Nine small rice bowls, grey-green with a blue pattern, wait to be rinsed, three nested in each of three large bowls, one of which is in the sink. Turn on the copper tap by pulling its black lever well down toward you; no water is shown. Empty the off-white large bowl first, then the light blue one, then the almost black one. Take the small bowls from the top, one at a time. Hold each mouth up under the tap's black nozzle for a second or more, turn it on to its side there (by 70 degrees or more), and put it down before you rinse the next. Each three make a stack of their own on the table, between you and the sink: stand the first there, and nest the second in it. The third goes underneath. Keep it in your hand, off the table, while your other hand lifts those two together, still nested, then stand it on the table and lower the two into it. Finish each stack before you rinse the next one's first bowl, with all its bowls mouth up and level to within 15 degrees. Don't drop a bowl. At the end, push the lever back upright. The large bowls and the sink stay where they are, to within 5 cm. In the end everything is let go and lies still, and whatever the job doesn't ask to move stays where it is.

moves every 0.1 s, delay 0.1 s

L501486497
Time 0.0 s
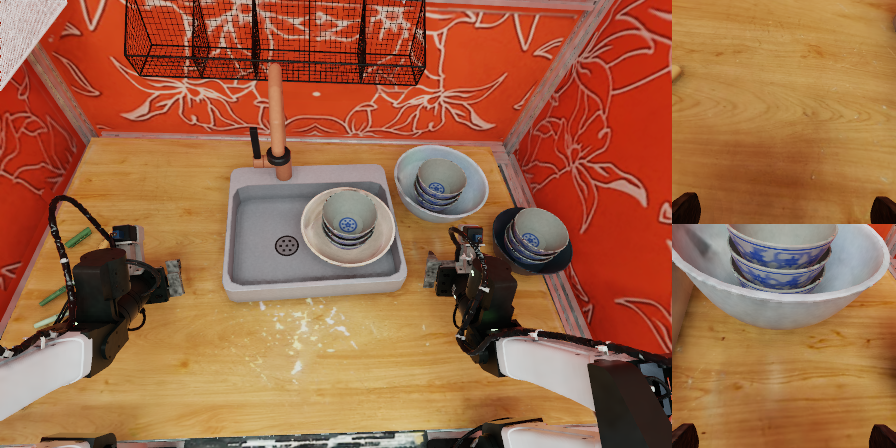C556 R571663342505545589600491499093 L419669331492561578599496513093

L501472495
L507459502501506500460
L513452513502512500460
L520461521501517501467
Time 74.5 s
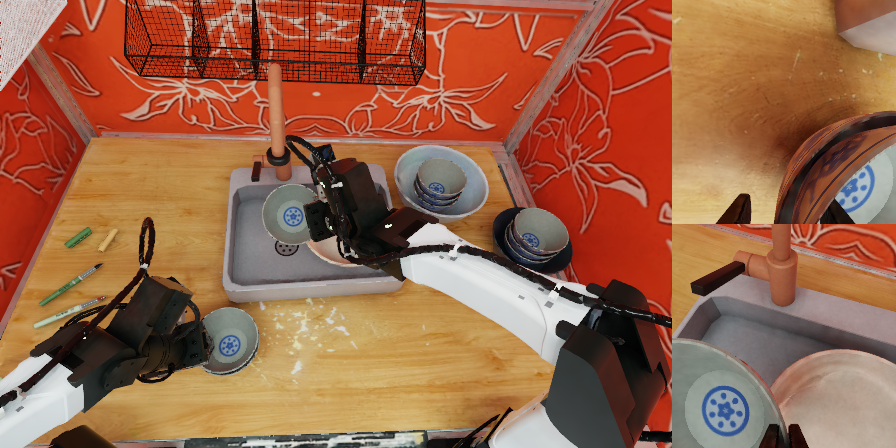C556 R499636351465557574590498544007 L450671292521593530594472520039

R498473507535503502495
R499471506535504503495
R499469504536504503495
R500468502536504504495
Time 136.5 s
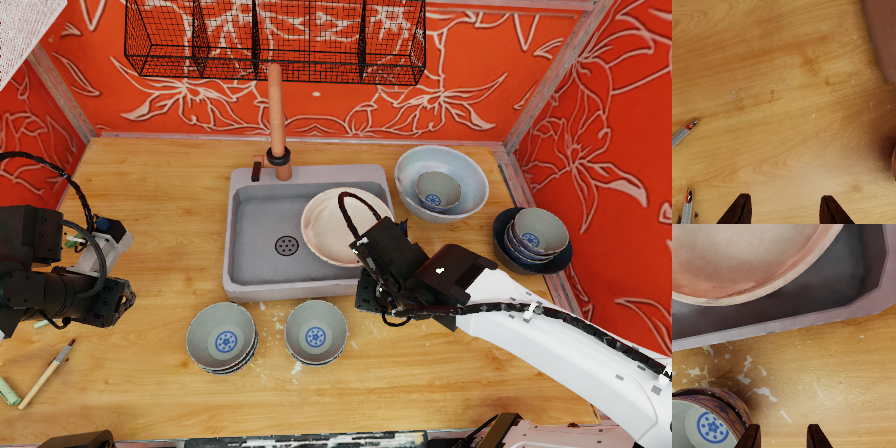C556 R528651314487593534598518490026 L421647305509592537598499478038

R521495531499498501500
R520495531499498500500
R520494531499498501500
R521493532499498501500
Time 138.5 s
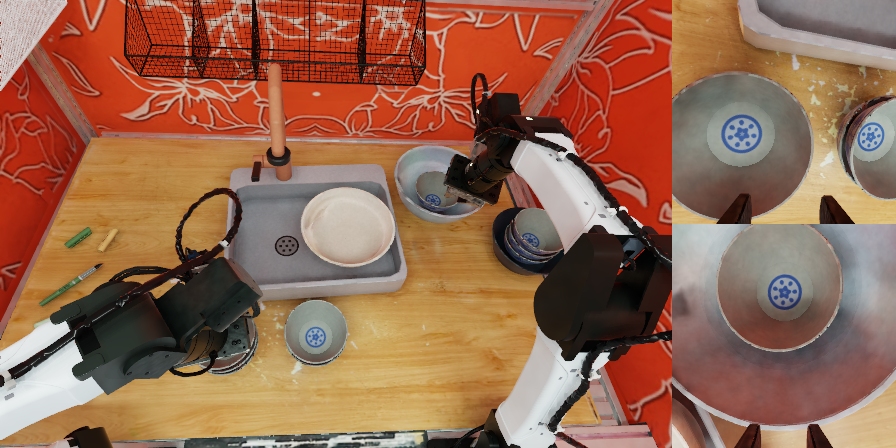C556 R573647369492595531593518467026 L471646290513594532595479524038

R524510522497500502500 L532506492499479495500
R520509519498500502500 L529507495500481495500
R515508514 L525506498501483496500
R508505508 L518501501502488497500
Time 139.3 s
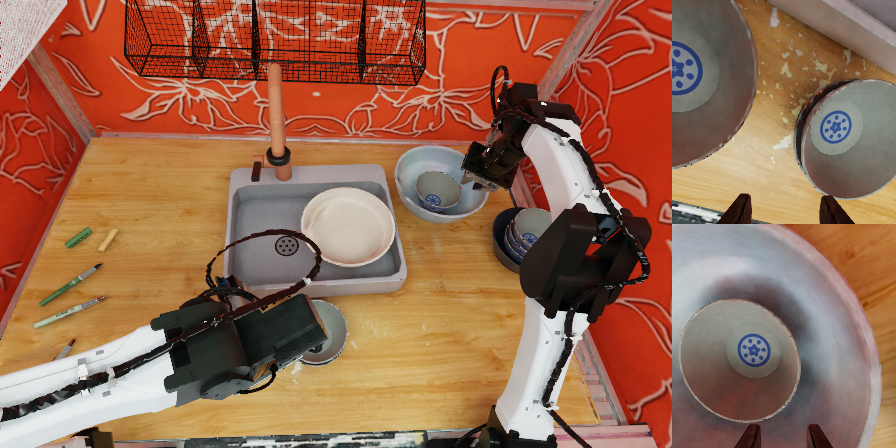C556 R583651380493595529591518463026 L485651286511594531585474547038

R505507504 L511502501502495499500
R504506505 L511501501502495499500
R503506505 L510501501502496499500
R503506505 L510501501502496500500
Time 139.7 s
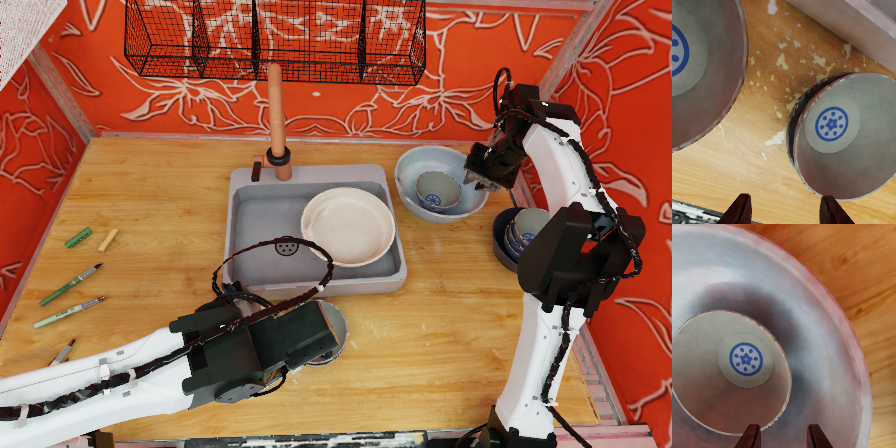C556 R585653381493596528591518462026 L488652285512594531582473550038

R502505503 L507500501502497500500
R501504502 L505499502503498501500
R500503501 L503498502503499501500
R499502502 L502498502503499501500
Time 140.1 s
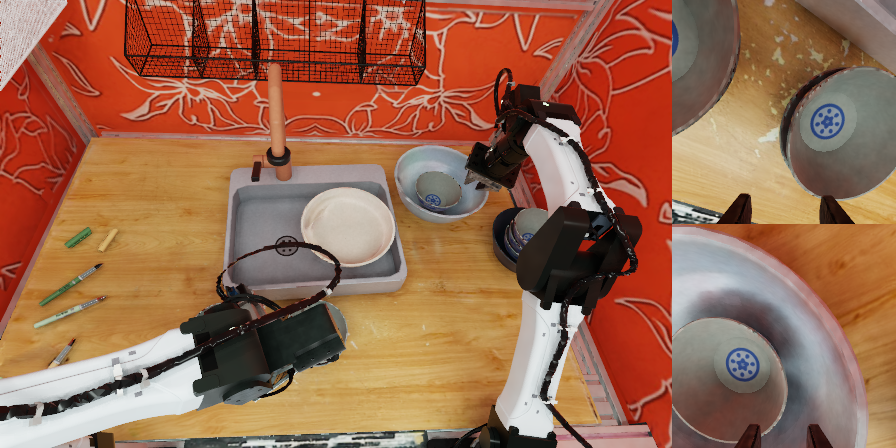C556 R586653382493596528591518462026 L489653285512594532581473552038

R499503501 L502498502
R499503501 L501498502
R499503501 L501498502
R499502501
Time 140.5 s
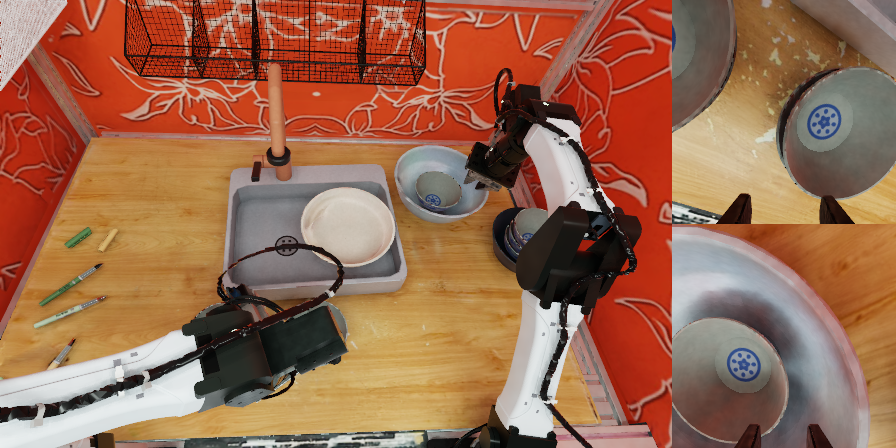C556 R586654382492596528591518463026 L490653286511594533581472552038

hold
hold
L498501499
L499501499
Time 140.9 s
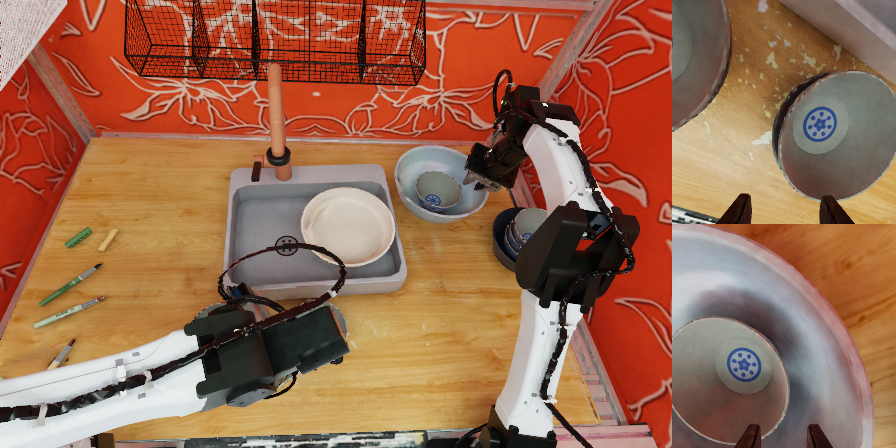C556 R586654382491596527591519464026 L490652286511593534581472552038

hold
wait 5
R500509501499501500500
R499519502498501501500
R497526503
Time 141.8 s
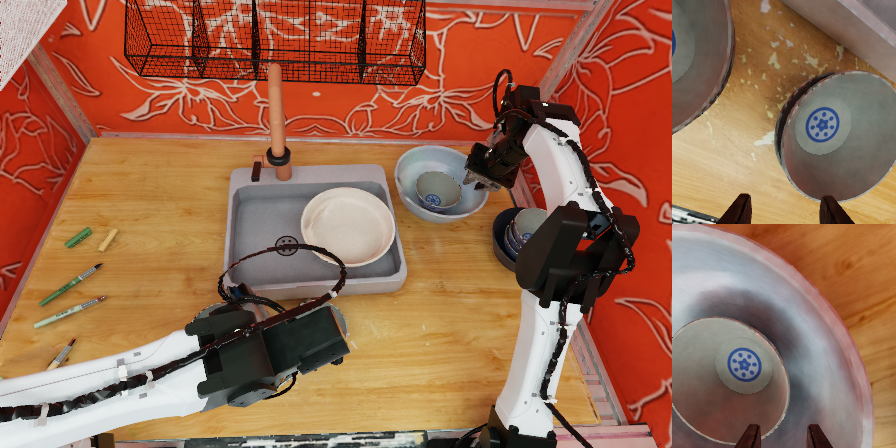C556 R586654382491596527591519464026 L490652286510593534581472552038

R496531503
R495530503
R497521504
R497516506
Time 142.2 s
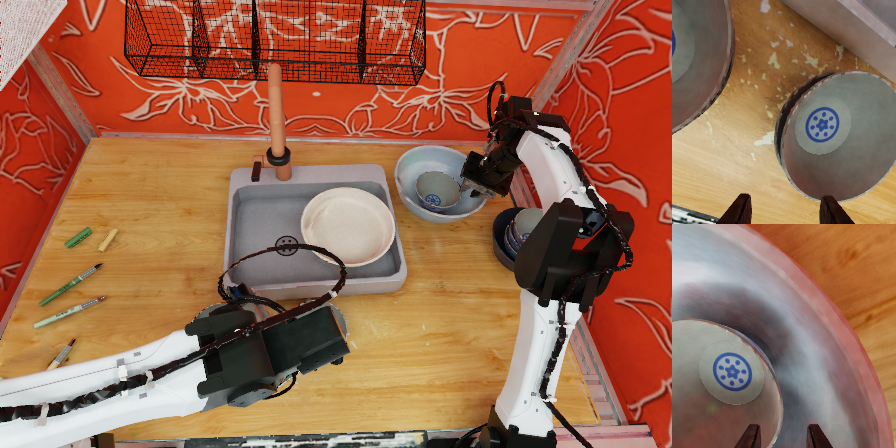C556 R585662382491596525591518463026 L490652286510593534581472552038

R496515505
R495516503
R494517502
R493517503
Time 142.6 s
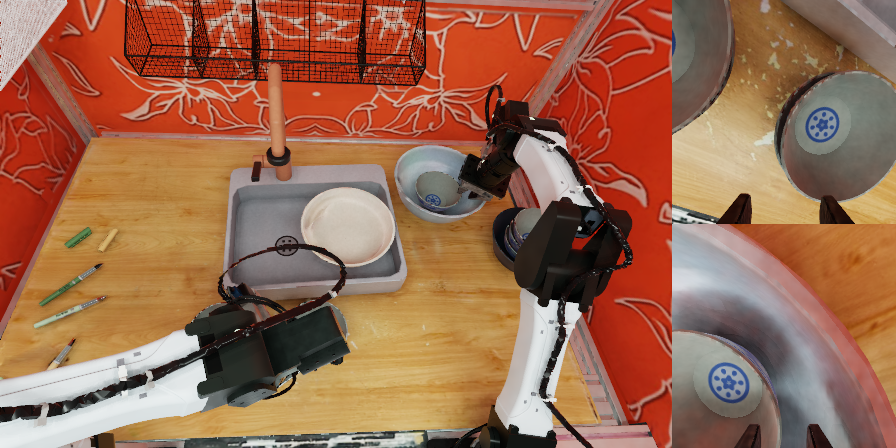C556 R586664383491596526591518463026 L490652286510593534581472552038

R492516503
R492516502
R492514501
R494511501
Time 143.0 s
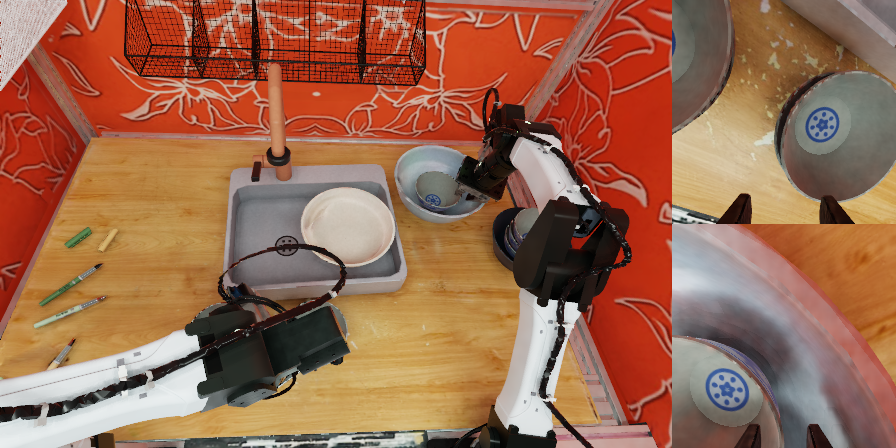C556 R585666383491596526591519463026 L490652286510593534581472552038

R495509501
R495509500
R495509500
R495508499
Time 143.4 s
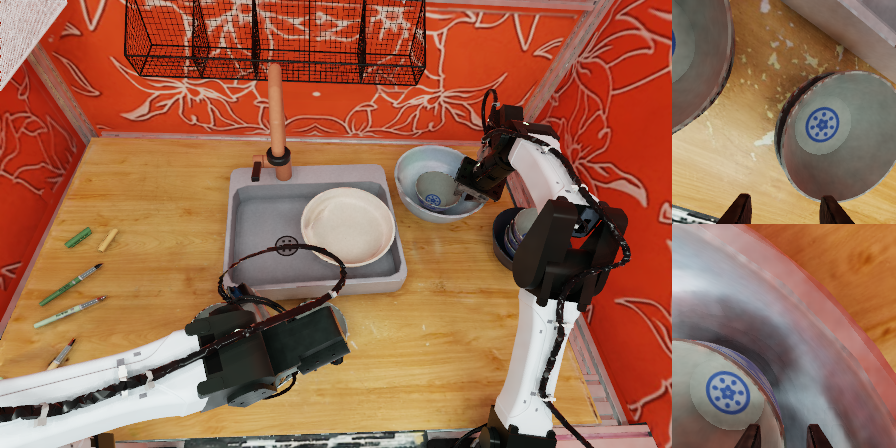C556 R584667384491596527591519463026 L490652286510593534581472552038

R497506499
R500503499
R502501499
R502501499
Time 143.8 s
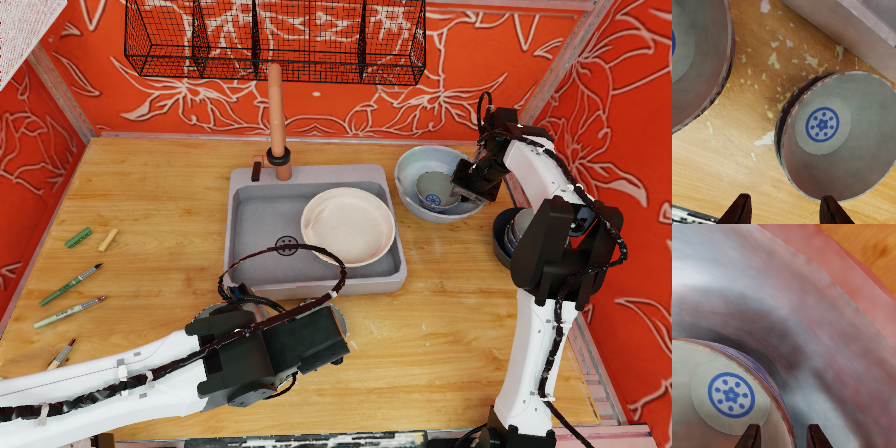C556 R583668384491596526591519463026 L490652286510593534581472552038

R502501499
R502501499
R502501499
R502501499
hold
R501500499499500500474
R500500499499500500474
R499499499499500501490
R499499499499500501495
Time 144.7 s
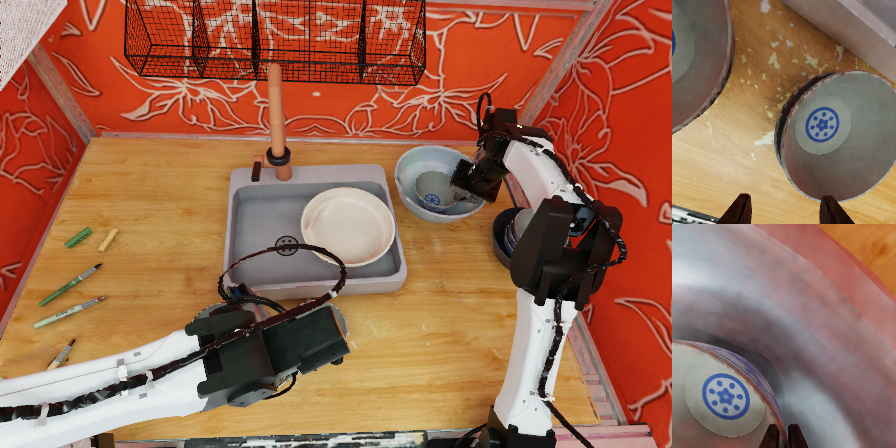C556 R583669384491596526591519463006 L490652286510593534581472552038

R500498500499500500495
R499499499499500500495
hold
hold
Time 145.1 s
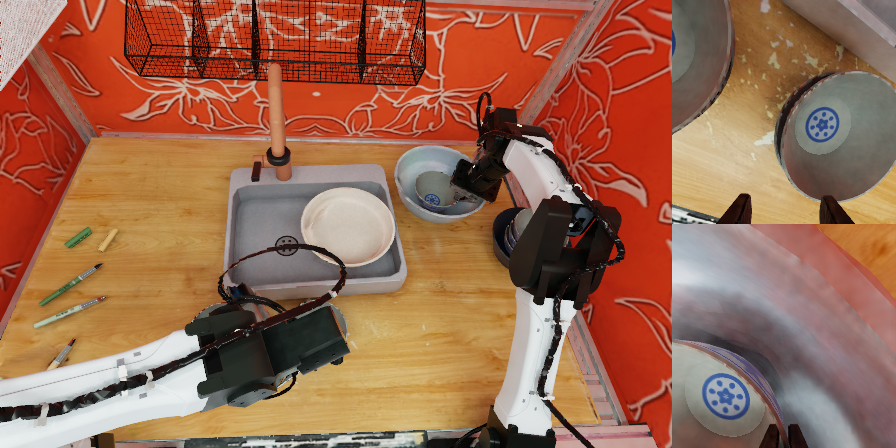C556 R583669384491596525591519462006 L490652286510593534581472552038

hold
R500490499
R500481499
R500468499
R500455501
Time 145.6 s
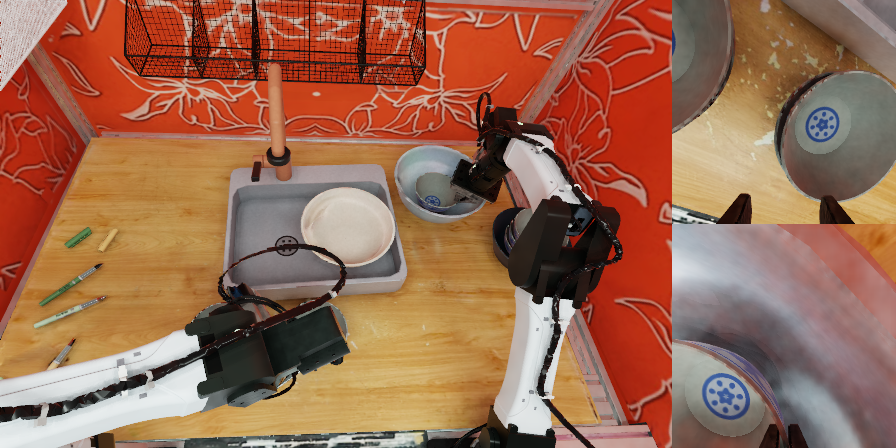C556 R583667382491597521591517462006 L490652286510593534581472552038

R499447497504499500495
R497446491504499500495
R494452481
R492449476503498501495
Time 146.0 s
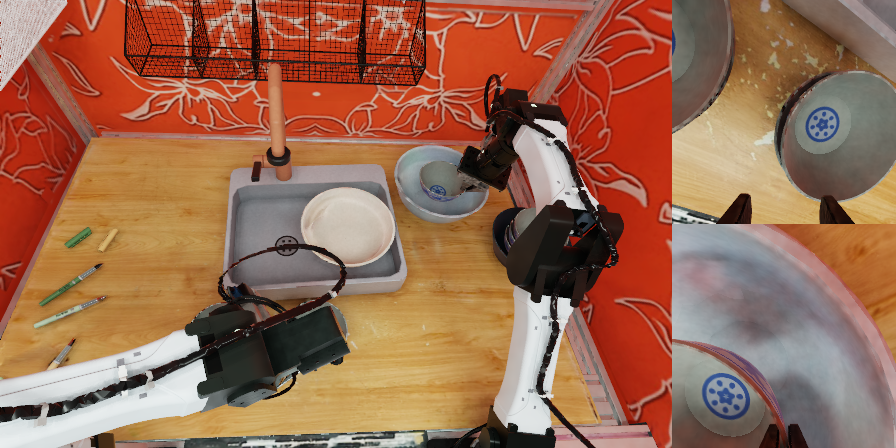C556 R583658380491598520591517461006 L490652286510593534581472552038

R490440473506497501495
R488434470508497501495
R486437468509496501495
R484444467509495501495
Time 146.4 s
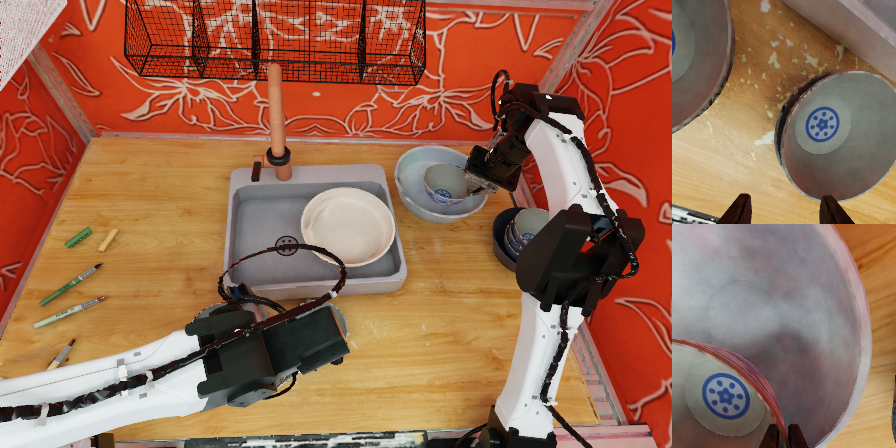C556 R582647371491598518591516461006 L490652286510593534581472552038

R479452467508494501495
R476457468508494502495
R471462470508493502495
R467465470508493503495
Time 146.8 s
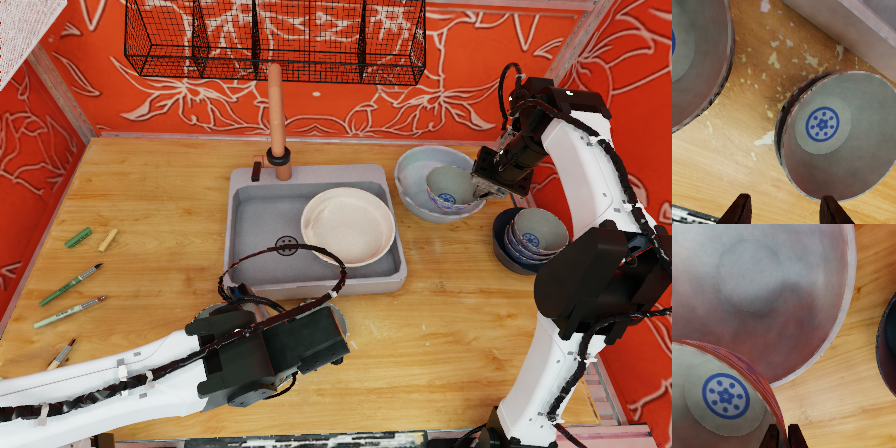C556 R578638359490598518592516464006 L490652286510593534581472552038

R462471473509493503495
R459476477509494503495
R456483484510495504495
R456488491510495504495
